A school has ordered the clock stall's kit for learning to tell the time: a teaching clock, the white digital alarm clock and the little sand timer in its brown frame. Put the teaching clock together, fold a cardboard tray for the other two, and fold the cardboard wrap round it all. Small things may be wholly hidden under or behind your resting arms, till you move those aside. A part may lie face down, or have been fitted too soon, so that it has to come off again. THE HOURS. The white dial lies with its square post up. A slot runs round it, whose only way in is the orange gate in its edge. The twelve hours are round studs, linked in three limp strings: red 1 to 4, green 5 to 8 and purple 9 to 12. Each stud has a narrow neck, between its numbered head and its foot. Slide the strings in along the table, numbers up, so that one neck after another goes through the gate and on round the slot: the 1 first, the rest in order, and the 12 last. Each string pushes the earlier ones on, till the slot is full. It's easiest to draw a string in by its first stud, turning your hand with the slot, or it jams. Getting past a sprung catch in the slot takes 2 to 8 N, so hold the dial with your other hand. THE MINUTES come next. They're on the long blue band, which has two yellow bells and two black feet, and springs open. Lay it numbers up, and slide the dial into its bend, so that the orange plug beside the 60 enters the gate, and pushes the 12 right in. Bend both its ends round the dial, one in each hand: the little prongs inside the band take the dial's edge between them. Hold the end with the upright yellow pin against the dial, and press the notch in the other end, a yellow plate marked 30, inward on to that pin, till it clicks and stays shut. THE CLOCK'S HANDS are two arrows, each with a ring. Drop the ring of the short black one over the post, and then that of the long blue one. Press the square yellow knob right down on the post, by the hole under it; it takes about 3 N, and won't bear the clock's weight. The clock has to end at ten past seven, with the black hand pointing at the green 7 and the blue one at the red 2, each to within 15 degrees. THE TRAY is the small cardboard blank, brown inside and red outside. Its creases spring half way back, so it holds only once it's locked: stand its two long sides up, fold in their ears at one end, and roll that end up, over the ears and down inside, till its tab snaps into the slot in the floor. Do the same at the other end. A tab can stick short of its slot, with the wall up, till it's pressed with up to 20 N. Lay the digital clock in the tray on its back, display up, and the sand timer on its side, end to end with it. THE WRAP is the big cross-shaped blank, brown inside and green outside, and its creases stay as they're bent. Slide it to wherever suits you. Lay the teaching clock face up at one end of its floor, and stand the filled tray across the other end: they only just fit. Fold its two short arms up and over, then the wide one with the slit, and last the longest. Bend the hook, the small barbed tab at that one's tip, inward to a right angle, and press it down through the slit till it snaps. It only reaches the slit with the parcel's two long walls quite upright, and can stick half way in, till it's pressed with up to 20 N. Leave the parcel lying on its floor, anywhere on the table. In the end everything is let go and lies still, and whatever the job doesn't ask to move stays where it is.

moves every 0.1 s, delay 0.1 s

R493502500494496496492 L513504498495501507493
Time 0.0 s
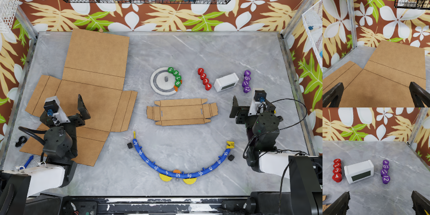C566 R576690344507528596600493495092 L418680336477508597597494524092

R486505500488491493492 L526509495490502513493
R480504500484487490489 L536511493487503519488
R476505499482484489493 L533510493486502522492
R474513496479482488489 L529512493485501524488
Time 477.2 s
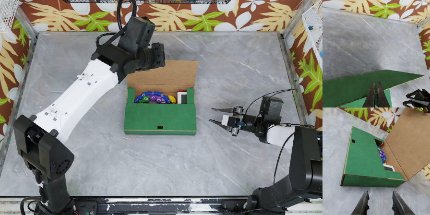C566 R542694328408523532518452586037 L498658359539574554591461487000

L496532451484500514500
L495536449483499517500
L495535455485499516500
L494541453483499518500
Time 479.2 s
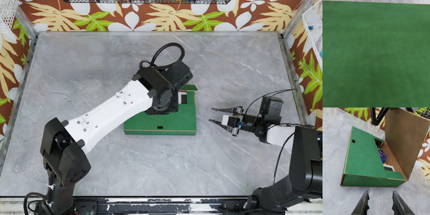C566 R542694328408523532518452586037 L500681328507597522600493499000

L489503464485501509500
L493504470487501508500
L494506478490501507500
L494509484492501506500
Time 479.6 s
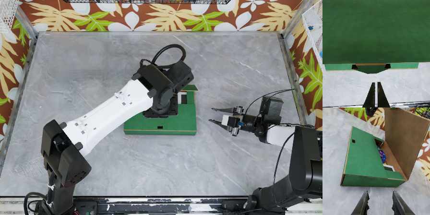C566 R542694328408523532518452586037 L499679322505599514600496499000

L493511487493501507500
L494511488494501507500
L494511489495501506500
L496510491496501505500
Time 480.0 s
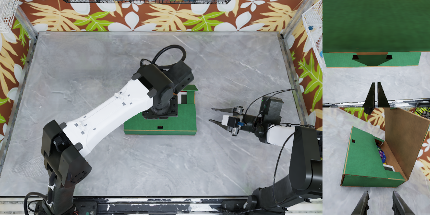C566 R542694328408523532518452586037 L498679320503599511600497499000

L497508494497500504500
L497506496498500503500
L498504499
hold
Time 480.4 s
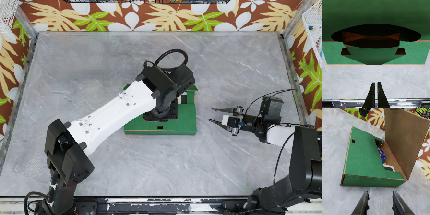C566 R542694328408523532518452586037 L498681319500600508600501499000

hold
hold
R498501506493501500500 L500485502503500498500
R497501512486502500500 L500470502505500496500
R496501512484502500500 L500466503506500495500
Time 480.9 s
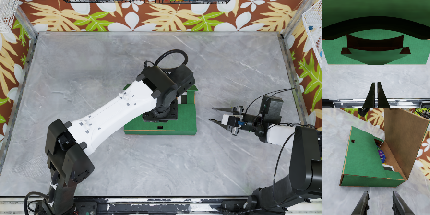C566 R543692331409524533519453586037 L498680319500600509600500499000

R495506511479502500495 L500456505509500494500
R493511508474503500495 L498450505510500493500
R494513506475503500500 L497451505510500493500
R493513507473504500500 L496453516510500492500
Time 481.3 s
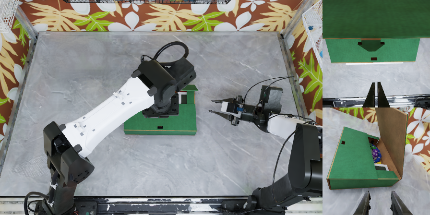C566 R542690337410529532520464591032 L499671321505599515600495499000

R493514508471504500500 L495459527511501493500
R494513506474503500500 L496468526509501494500
R494513506474504499492 L495483535509501496500
R494513505472505499492 L495497540507501497500
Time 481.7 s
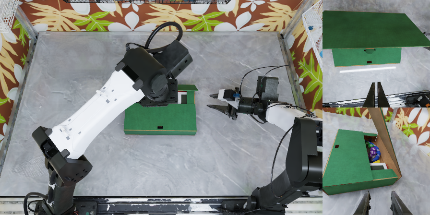C566 R541691341411535529524481595029 L499659327513596524599487498000

R494513505475504499495 L498501538507502498500
R494513507474505499495 L501504542509502495500
R494514507472506498500 L504506544511503493500
R494513505475505499500 L505505538511503492500
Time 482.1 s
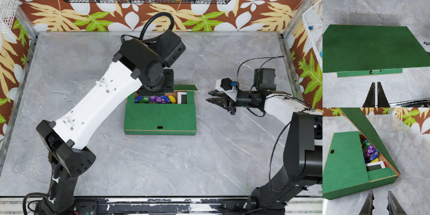C566 R540691346413542526528499596021 L497663337513595527599487498000

R493513505475505498500 L506514535512503492500
R494513505473506498500 L508519531513503490500
R494513505476505498500 L509511526514503489500
R494513506474506498492 L509495519513503489500
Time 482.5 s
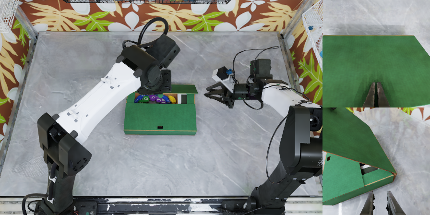C566 R538691351415548522533514593021 L496676343514594530599486498000

R493514507471508497492 L510484511512502490500
R493513509470509497492 L508486494507502495500
R492513509470509496500 L506492480502501500500
R494514504474507497500 L504495477500501502500
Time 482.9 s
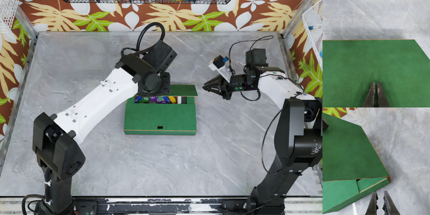C566 R537690357418554519540531586009 L497678343517593534599484497000

R494515504472508496500 L503505472496500505500
R494515505470509495500 L500513470492500508500
R493514509469511495500 L498519470489499509500
R492514509468511494500 L497527470486499511500
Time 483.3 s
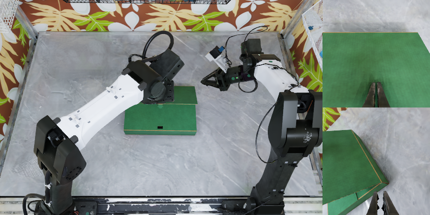C566 R535690364422561513550547573009 L499681336510595529600490497000

R492517507467512494491 L497532474486499511500
R492518506467513493491 L497532477487499511500
R491521503466513492500 L497528482491499507500
R490522503466513492500 L497525485494500504500
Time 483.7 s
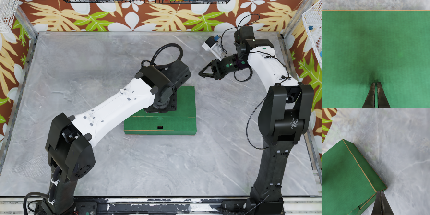C566 R533691372427568508560559554000 L499690331501598520600499499000

R488525500467514491500 L497517488496500502500
R487529494467514491500 L498512491497500501500
R486531487467514490500 L500489499
R487532485468514490500 L500473503
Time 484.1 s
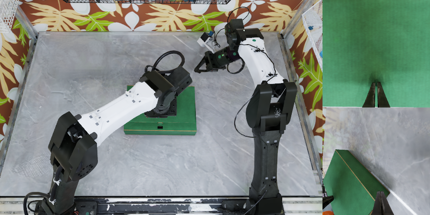C566 R530694375431573502569564534000 L498693329499598518600501499000

R491528484474511492500 L500471504
R492528484476511492500 L509472495506503497500
R492527485476512491500 L516479482511505498500
R492525489480510492500 L516481481512505498500
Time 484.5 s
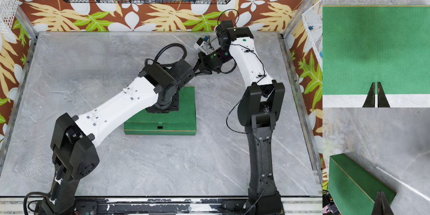C566 R527699374436577495576564513000 L499688328498598519600502497000

R493522488484507494500 L526475481518505494500
R497519487487504496500 L530474486523504491500
R499516489490502497500 L524478491521502491500
R500515490492501498500 L529483491523502491500
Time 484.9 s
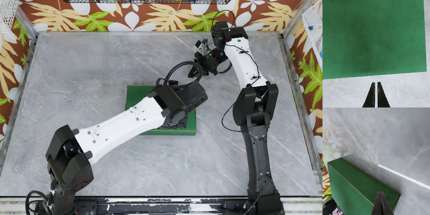C566 R525701373438578492578562504000 L507685317502595531599502488000

R499515492493500498500 L533486491525502490500
R499516492494500498500 L528487494523502490500
R499515493494500498500 L528494495524502490500
R499510494496499499500 L527499499526502488500
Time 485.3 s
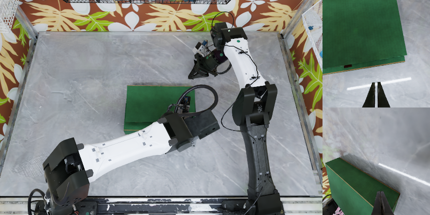C566 R526703372439579490579561501000 L515689309507589546598502481000

R498505496 L522498503523500489500
L521503506524501488500
R499496501 L522502509524501487500
R500496502 L517507509523501489500
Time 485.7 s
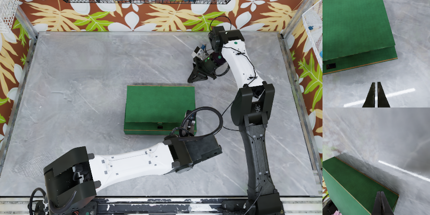C566 R525705370440579487580560499000 L518698307511579561597503478000

R500496502 L516496510518501490500
R500497502 L517495511517501490500
R500497501 L514499510515501492500
L509505508514501495500
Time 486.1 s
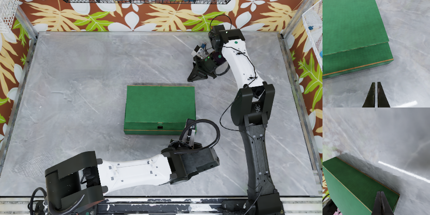C566 R525704371440579488579561500000 L521701307517568571597500476000

L509505506512501496500
L509501506511501496500
L508499506510501496500
L507499505510501496500
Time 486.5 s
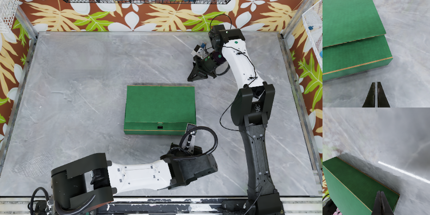C566 R525704371440579488579561501000 L522705307519564575597501475000

L505501505509500497500
L505501504509500497500
L505498505507500497500
L504495505506500497500
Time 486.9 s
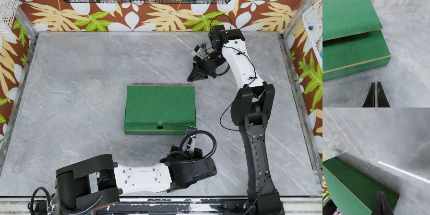C566 R525705371440579488579561500000 L523707307520560577597502474000

L503493505505500498500
L502494504504500498500
L501495504504500499500
L501495504504500499500
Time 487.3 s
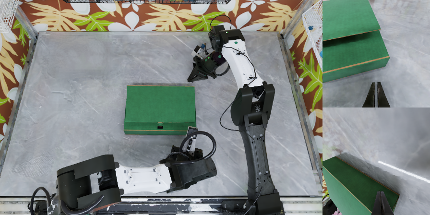C566 R525705370440579487580561500000 L523707308521559578597501474000

L501495503503500499500
L501496503
L501498501
hold
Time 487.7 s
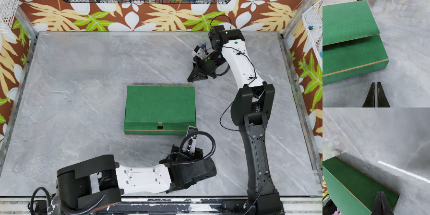C566 R525705370440579487580561500000 L524706308521557580597501474000

hold
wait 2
R499498492 L499500506
R499496484500501500500 L499500512
R498493484 L500500514
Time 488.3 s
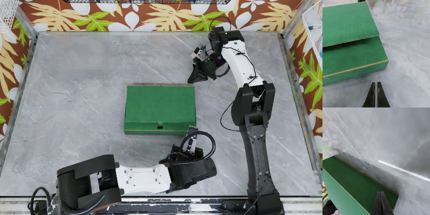C566 R526708365441579482580560496000 L524705309521556580596501473000

R496485496507501502500 L500500515
R494486499507501502500 L502501514
R495491497505501501500 L504501512
R495494494 L505501512
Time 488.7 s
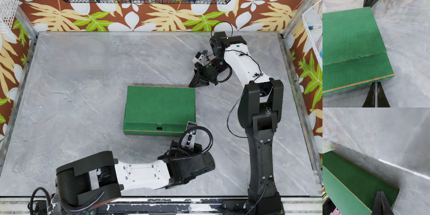C566 R526706364440579488580561499000 L523705312520556580596503474000

R495494491 L504500515
R495494489 L504499516
R495495488 L504498516500499497500
R495495488496500500500 L503497516500498496500
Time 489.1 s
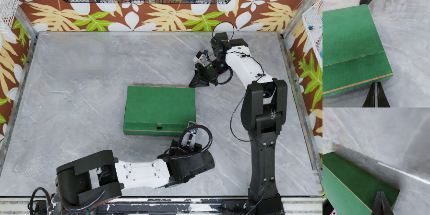C566 R526705364439579492579561502000 L523706312522557579596504471000

R495495488495500500500 L503496515500498496500
R495495493495499500500 L502496509500498496500
R495495498495499500500 L502496504501497496500
R495495498495499500500 L502496504501497496500
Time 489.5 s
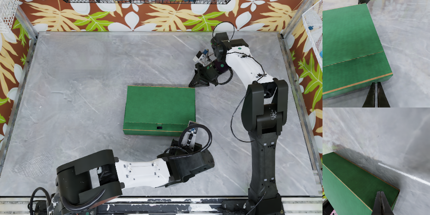C566 R526704364439579492579561501000 L523706313522558579596503471000

R496501503496500500500 L501496500501497497500
R497508503495500500500 L501497497501497497500
R498510506495500500500 L501497495501498497500
R498508506496500500500 L500497495500498497500
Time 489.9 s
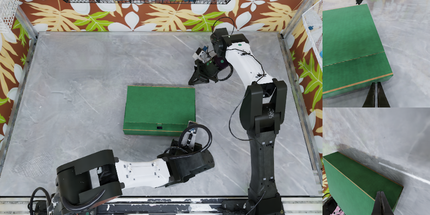C566 R525702366439579491579561501000 L523706313521557580596503472000

R498507505496500500500 L500498492
R499506505497500500500 L501498491
R499507505 L500497491
R500508503497500500500 L500497494
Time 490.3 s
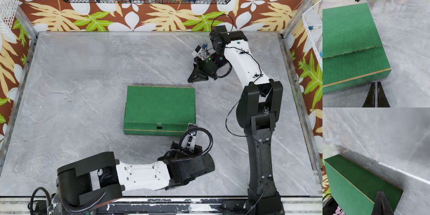C566 R525701368439579491579561501000 L524706310522557579596502472000

R500509500497500500500 L498497497
R500509499497500500500 L498497499
R499508499 L498497499
R499508499 L499496499
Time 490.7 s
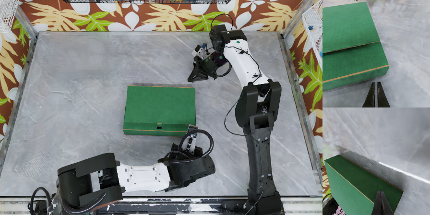C566 R525702368439579490579561501000 L524707310522556580596502472000

R499508500 L499496499
R500507501 L499496499
R499504501 L500496499
L500495499
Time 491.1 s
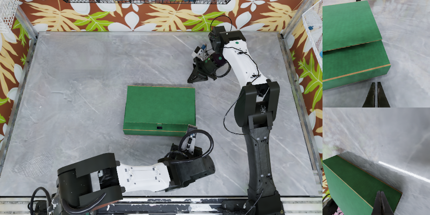C566 R525704368440579488580561499000 L523707310521557579596501473000

L501495499
L501495500
L501497500
hold
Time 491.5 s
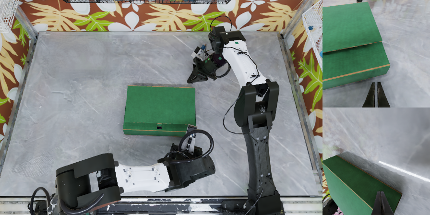C566 R525704368440579488579561499000 L523706309522557579596500473000

hold
hold
R505494501506496503514 L494491492493498501500
R509488502513492506507 L488482483485497502500
R512483502518488508506 L481472487479496502500
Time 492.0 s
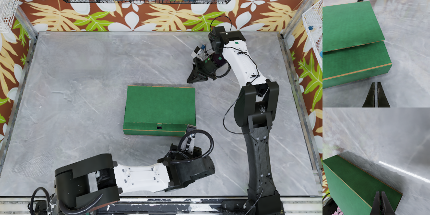C566 R525705368438578487578562502008 L521704308519560577597501475000

R515472506524487509500 L476468494475495501500
R514462508529487510505 L468475502472495504500
R512461503531486510500 L460484508470494507500
R506469502524489507500 L469497502477497508500
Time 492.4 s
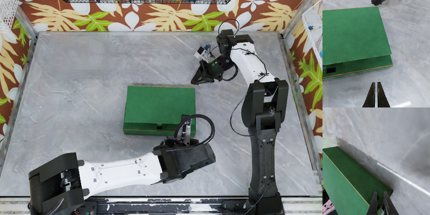C566 R530701366433574493572566522010 L515690310516574565598494482000

R505476499524489507505 L471496498476498507500
R505481495525489507505 L470492498474498507500
R505484494520491506500 L479491498479498504500
R506480495523491506500 L474487504479496504500
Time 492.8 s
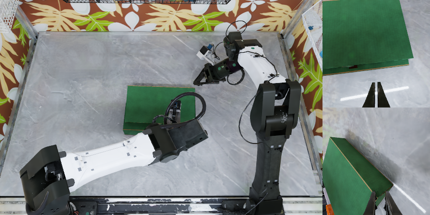C566 R532699362430571496565566538014 L507685313510586550599495488000

R505479496527490507500 L469489501476497506500
R504482494522492506500 L477492498480499505500
R504482494524492506508 L480509501478498506500
R503484494527491506508 L482532498474498509500
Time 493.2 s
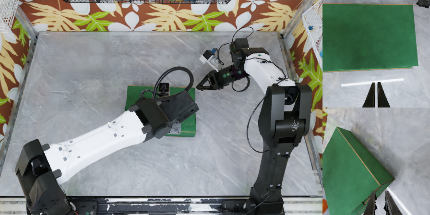C566 R534697359426567503558562554018 L500678316507592538600495495000

R504486486529490506508 L489532496478500508500
R504484487532489507500 L493525495484500506500
R504483489534489507506 L497513492490502503500
R505483490535489506500 L500507494493502501500
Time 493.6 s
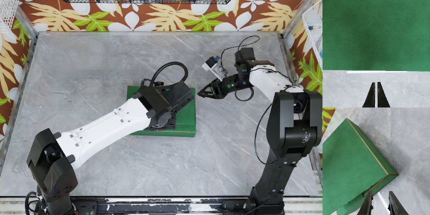C566 R535698352422561509549552570027 L496685316500597524600501498000

R504485488534490506506 L502507496494502501500
R504485488534490505500 L502507496495502501500
R504485487535490505506 L502507497496502501500
R504485487535491505500 L501507498497501501500
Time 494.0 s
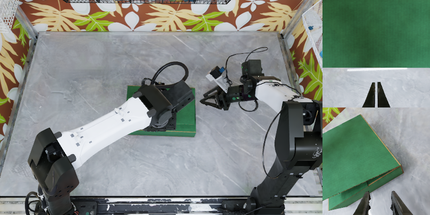C566 R537698344417553517538532587036 L497686315500598520600501496000

R504485486535491504505 L500504499
R504485486535491504500
R504485486535492503500
R505486485535492503500
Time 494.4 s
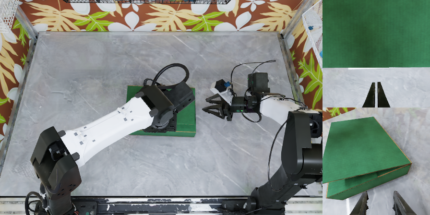C566 R539697338414546523531512594039 L497686315500598519600501495000

R505486484535493502500
R505486484536493502500
R504486485534494502500
R503486487531495501500
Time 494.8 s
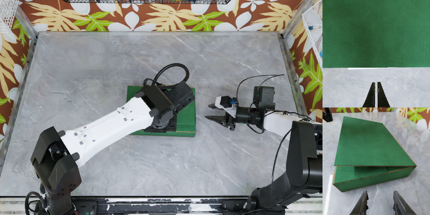C566 R540697332412537529526487596039 L497686315500598519600501495000

R502486490528496501500
R502486495521497500500
R502488496518498500500
R502489495517498500500
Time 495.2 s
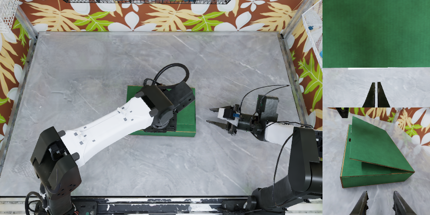C566 R541696329411531532523469592039 L497686315500598519600501495000

R502491490516498501500
R502492490516498501500
R502491490516498500500
R502490493513499500500
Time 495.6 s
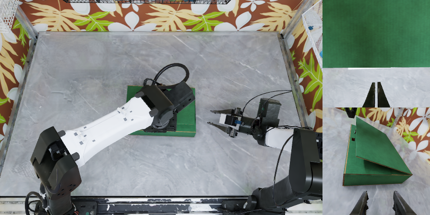C566 R542696326410526534522460589039 L497686315500598519600501496000

R501490496510499500500
R501491498508500500500
R500493498506500500500
R500494497504500500500
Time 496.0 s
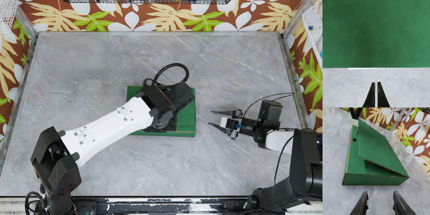C566 R542695326410525535521455587039 L497686315500598519600501496000

R500495497503500500500
R500496497
R501497498
hold
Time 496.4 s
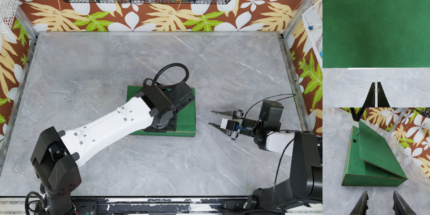C566 R542694325409524535521452585039 L497686315500598519600501496000

hold
hold
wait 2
L500505514499500500500
L501511528497500500500
